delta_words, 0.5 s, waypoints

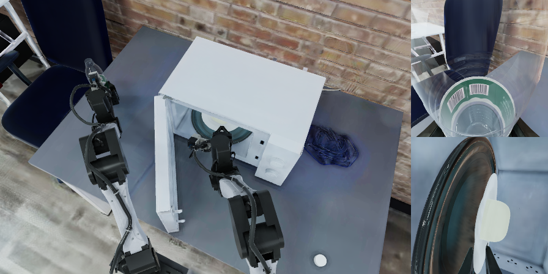R 59 889 529, 5 34 94, 0 -94 34, 12. L -401 870 712, -33 18 93, 94 0 33, 62. Camera 971, 0 87 49, 100 0 0

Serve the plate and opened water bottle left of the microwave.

R down 1 tipaway 0 close 12 L right 4 up 3 near 12 tipaway 0 open 30
